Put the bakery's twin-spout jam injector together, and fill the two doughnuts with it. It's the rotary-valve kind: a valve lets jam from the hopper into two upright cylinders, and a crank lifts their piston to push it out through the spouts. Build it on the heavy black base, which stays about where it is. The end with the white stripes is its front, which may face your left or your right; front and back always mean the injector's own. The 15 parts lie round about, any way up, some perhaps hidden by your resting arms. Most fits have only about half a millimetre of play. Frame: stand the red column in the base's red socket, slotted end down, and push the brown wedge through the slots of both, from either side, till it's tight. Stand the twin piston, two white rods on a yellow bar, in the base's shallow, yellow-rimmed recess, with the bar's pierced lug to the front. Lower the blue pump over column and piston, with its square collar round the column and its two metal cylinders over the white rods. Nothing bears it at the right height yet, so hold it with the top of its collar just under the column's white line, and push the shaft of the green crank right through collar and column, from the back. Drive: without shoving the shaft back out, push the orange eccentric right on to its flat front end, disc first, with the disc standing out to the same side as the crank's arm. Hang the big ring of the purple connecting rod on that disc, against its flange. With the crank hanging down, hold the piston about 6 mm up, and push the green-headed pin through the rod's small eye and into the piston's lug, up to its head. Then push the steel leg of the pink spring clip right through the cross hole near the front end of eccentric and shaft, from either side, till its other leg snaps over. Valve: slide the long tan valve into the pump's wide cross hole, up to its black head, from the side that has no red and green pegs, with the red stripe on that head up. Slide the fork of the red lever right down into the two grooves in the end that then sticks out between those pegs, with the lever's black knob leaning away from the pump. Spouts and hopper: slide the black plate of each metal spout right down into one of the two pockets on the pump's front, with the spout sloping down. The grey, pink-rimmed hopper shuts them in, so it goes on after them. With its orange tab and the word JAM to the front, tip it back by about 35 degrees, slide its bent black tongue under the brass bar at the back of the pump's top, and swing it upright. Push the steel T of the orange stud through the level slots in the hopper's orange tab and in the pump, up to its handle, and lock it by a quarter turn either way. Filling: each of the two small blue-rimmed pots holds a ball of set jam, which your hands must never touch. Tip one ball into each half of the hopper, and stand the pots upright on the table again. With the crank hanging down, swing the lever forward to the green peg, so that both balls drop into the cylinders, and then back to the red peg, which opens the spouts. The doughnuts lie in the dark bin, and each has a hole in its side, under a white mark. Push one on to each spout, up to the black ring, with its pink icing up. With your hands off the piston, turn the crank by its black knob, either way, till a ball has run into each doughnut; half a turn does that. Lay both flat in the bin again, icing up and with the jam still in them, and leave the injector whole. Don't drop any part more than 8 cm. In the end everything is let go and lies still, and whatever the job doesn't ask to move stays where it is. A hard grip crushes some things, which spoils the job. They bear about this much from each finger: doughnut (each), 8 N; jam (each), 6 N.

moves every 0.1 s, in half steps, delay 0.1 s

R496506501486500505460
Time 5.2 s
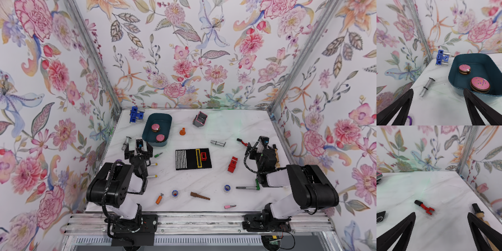C551 R602697378519529594598495482094 L432689372469509595593523528094

R492512503474500509460
R490510503465502514477
R490506500461504518500
R487516490453504521500
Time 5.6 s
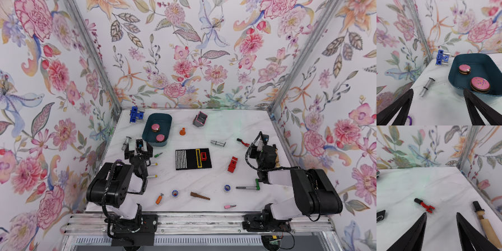C551 R602697379519540589598497480053 L432689372469509595593523528094

R481524479446504521500
R478524471441506522500
R476518465440506523500
R474512462440508523500
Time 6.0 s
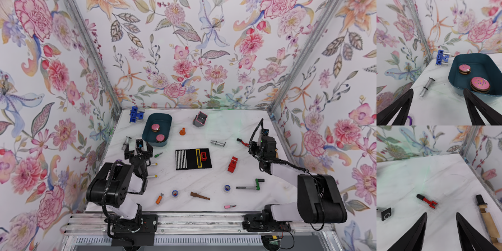C551 R600697379516562577598501478053 L432689372469509595593523528094

R472510456440510523500
R466514455439510522500
R465522454436510521500
R462528451433510521500
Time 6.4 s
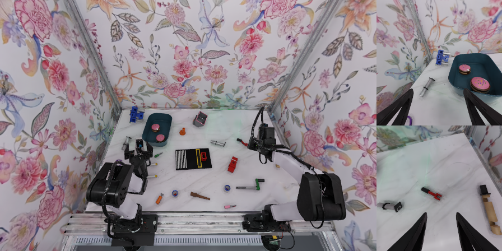C551 R596695378512579560596506473053 L432689372469509595593523528094

R460526450433510521500
R454526450436510521500
R451528449436510521500
R448532444437510520500
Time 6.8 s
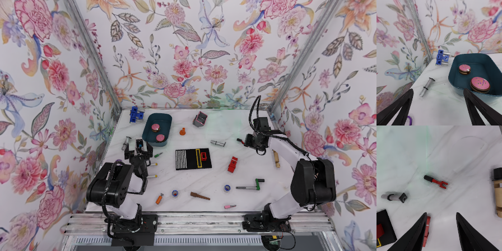C551 R589698376505593535594507468053 L432689372469509595593523528094

R445532444437510520500
R441532439436512519500
R440532438436512519500
R445526434441512518500
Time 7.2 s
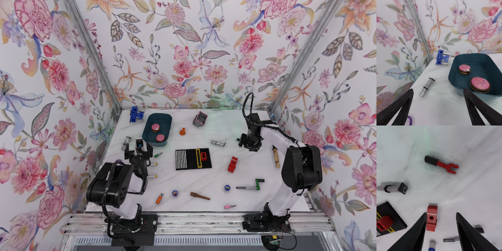C551 R581703373497599510592507462053 L432689372469509595593523528094

R452520434445510514500
R460512438453510511500
R468506449463508508500
R475502454469506506500
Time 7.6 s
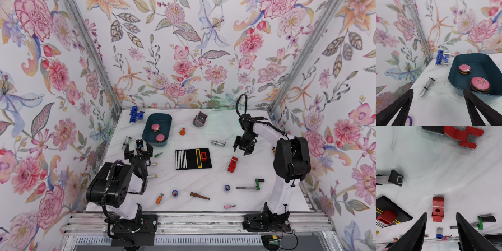C551 R575707368491599491590505458053 L432689372469509595593523528094

R480500457472506506500
R481500462474504505500
R481500462475504504500
R481502462474504502500
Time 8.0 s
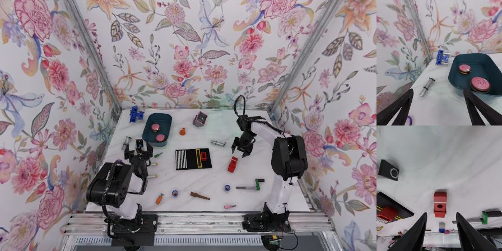C551 R572707366488598484589504455053 L432689372469509595593523528094

R481500462474504502500
R485498467477504503500
R489496468481502502500
R494494472483502501500
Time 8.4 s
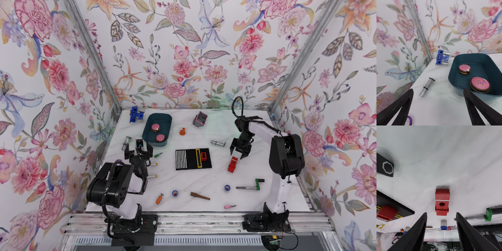C551 R570708364486597479589503454053 L432689372469509595593523528094

R495494474484500499500
R496494475484500499500
R496496475484500499500
R497496477487500500500
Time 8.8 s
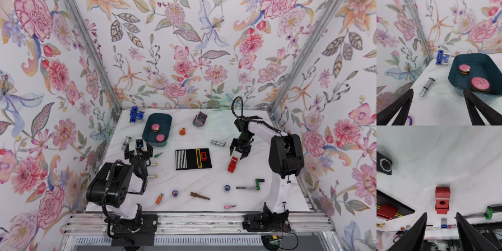C551 R570708363486596477589502454053 L432689372469509595593523528094

R499496483492500499500
R502496489
R501498494
hold
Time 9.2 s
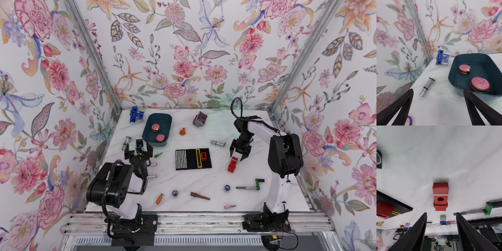C551 R570708361486595472589500454053 L432689372469509595593523528094

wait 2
R498520497
R497538492502498499500
R497540492
R496540495
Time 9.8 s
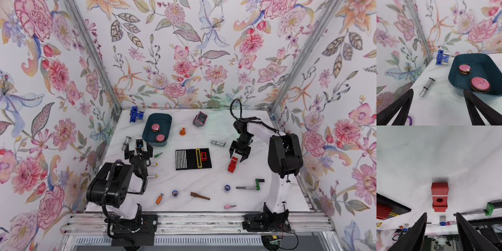C551 R569711358487595471589498455053 L432689372469509595593523528094

R497538502
R497540500503498500500
R497538500
R497532500
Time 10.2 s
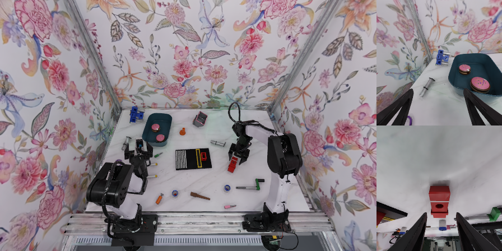C551 R569715358487595472589499455053 L432689372469509595593523528094

R497530500
R498528497
R498530497
R498530497
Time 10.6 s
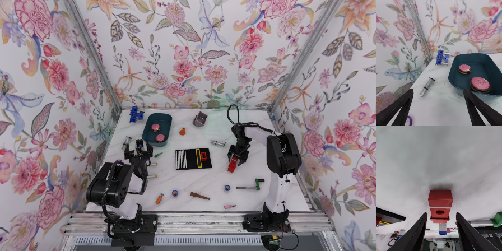C551 R568717357487595472590499455053 L432689372469509595593523528094

R499524498
R500520500
R500514500
R499514498
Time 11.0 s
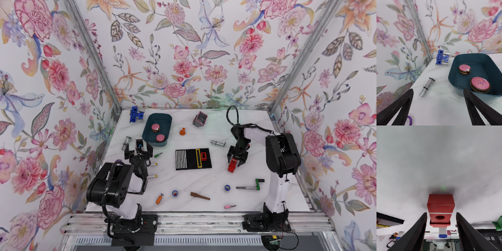C551 R568719358487595473590499456053 L432689372469509595593523528094

R500512497
R500512497
R500510497
R500508500
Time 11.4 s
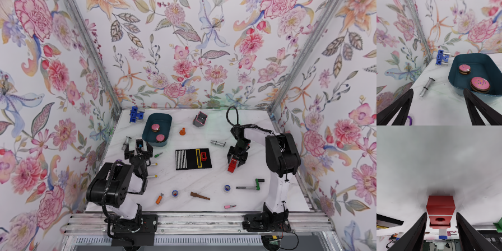C551 R568720357487595472590499455053 L432689372469509595593523528094

hold
hold
hold
hold
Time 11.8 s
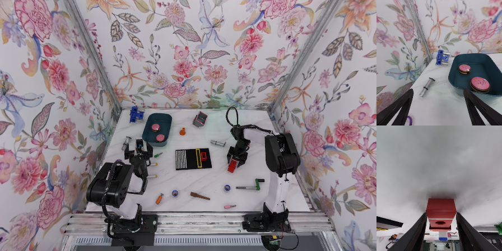C551 R568721357487595473590500455053 L432689372469509595593523528094

hold
R504498499500500500460
R506498501502500499460
R506484501502500499467
R506472501502500499469
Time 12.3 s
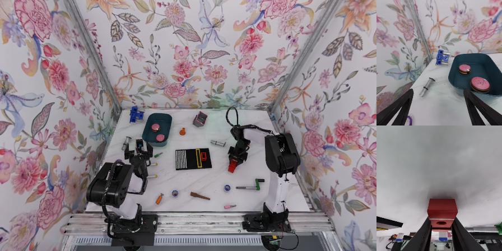C551 R568721357487595473590500455032 L432689372469509595593523528094

R508450504502500499469
R509430506502500499469
R507434510
R508446507
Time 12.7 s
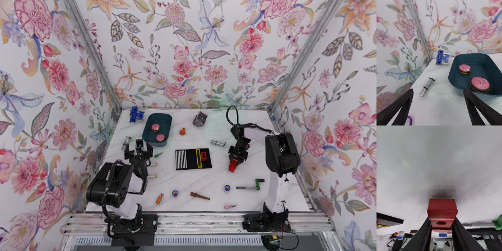C551 R568717358487595471590499455032 L432689372469509595593523528094

R507460500
R507466500
R505466504
R506468505507500500490
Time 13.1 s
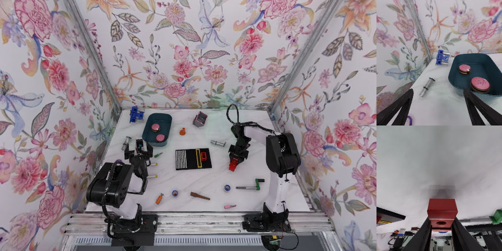C551 R568716357487595470590498455032 L432689372469509595593523528094

R505470506507500500490
R503480508
R504492505
R504502502
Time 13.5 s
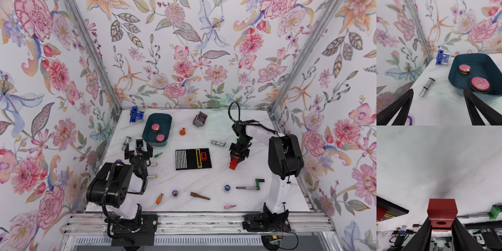C551 R568711358487595473589500455032 L432689372469509595593523528094

R503504500
R503504500
R500504500
R500504500
R500504500
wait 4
R487500510508492511490 L512514499490506490500
R473496521519484521490 L523528497481510479500
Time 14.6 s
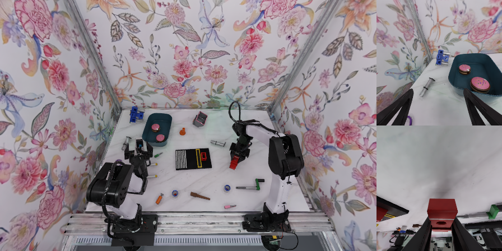C551 R568711358487596473590500456032 L433689372469510595593523528094

R463490528527478529490 L538536494474516469500
R459482532532474536490 L548544494469520463500
R454472532536472538490 L561548494464522459500
R454470535538470539490 L568548493463522458500
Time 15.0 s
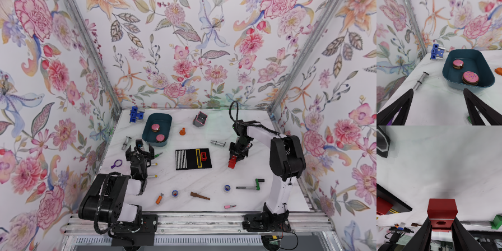C551 R565711361478596483593515467032 L437693370479524595598511519094

R454470532538470539490 L573542490463524458500
R454470532538468539490 L575538486463524458500
R453468531538466539490 L578530483464524457500
R453464531540466540490 L585520483466524455500
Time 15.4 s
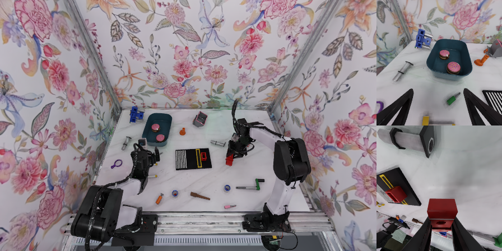C551 R560708364466594493593533485032 L448698368496541591600494507094

R452462529540464540490 L589512482468524454500
R452460526542464538490 L591506481468522454500
R452460526544464537490 L592498482469522453500
R451460525544464537490 L594492481472522453500
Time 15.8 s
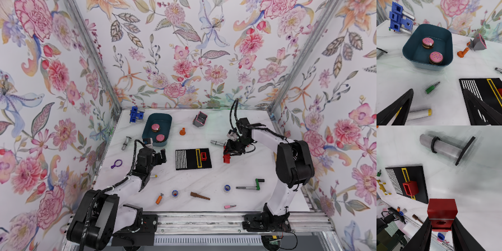C551 R555705366453588500588547506032 L461700366516553583596474498094

R451460525544462537490 L595488483472524453500
R452458526546462538490 L597488482472524453500
R453456524546462538490 L598488483472524453500
R453456521548462536490 L598490483472524453500
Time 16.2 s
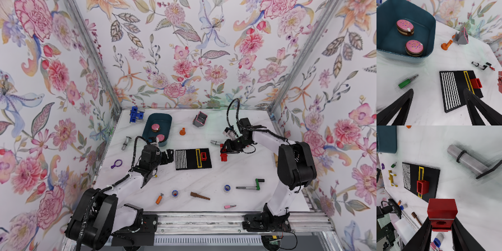C551 R551703368442581505579555528032 L474699363537558573588453492094

R451454522548462536490 L597492482472524453500
R450454520549462535490 L595490483473524455500
R451454518549462535490 L592488482475526454500
R450454513549460535490 L592484485476526453500
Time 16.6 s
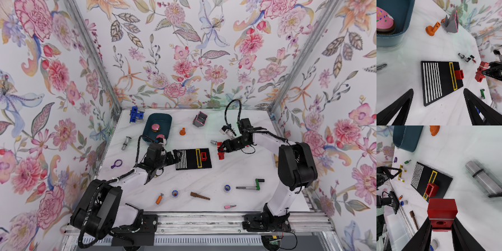C551 R546700370432573508566556549032 L487701359556559558576435493094

R448454512551460534490 L586482484478524451500
R448454512552460536490 L583482484480524450500
R448458507552460536490 L575484480481524452500
R447460503551460534490 L567488476479526453500
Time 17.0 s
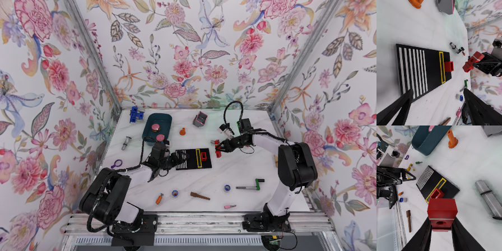C551 R542697372423563510551551569032 L497704356572554543561421497094

R446462501551460534490 L556492468480524457500
R446466498549460535490 L546498462480524460500
R449470496549460535490 L533494470487518470500
R450476493548458534490 L522486483494512479500
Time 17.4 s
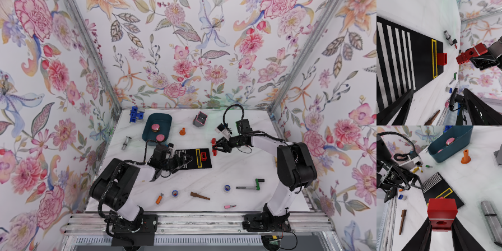C551 R536694372415552510534539586032 L503706351584545530546411504094

R450482490545460533490 L515480493502508486500
R450486488544460532490 L510482497504506492500
R454486482544462532490 L508488497502504493500
R455486481544462532490 L508492497502504496500
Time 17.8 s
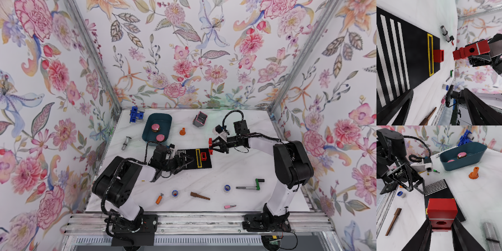C551 R531693371409542505516523596032 L504705351586541529542410503094

R459490479543462533490 L506494498
R459494479541464531490 L505498496
R468504481532470526490
R477508483521478521490
